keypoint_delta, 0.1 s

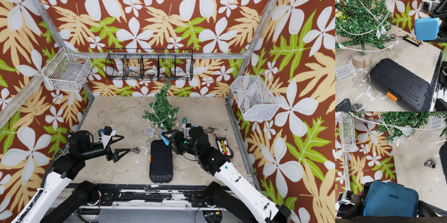R -8 620 349, -79 35 51, 32 94 -14, 69. L -209 637 332, 83 33 44, 52 -22 -82, 90. Camera 890, 0 77 64, 100 0 0

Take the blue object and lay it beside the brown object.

R453505511506486487452413489 L547485501509453492518458507
